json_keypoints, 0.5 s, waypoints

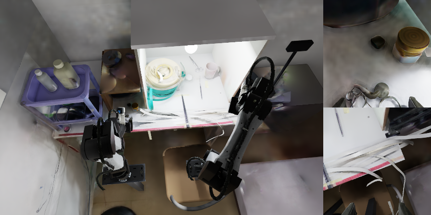R 193 -325 252, 46 -17 -87, -35 -94 0, 48. L 301 208 15, 85 -15 -51, -17 -99 1, 68. Camera -159 17 938, 49 -2 -87, -7 -100 -2
{"right": {"points": [138.5, -305.4, 356.8, 205.0, -293.4, 252.0, 181.4, -357.2, 251.7]}, "left": {"points": [199.7, 225.8, 76.6, 293.8, 164.7, 15.3, 308.5, 251.9, 14.8]}}

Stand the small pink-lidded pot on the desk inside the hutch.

{"right": {"points": [138.6, -305.4, 356.8, 205.2, -293.1, 252.0, 181.4, -357.4, 251.8]}, "left": {"points": [200.1, 226.0, 93.6, 293.7, 165.9, 30.3, 307.7, 253.8, 30.2]}}
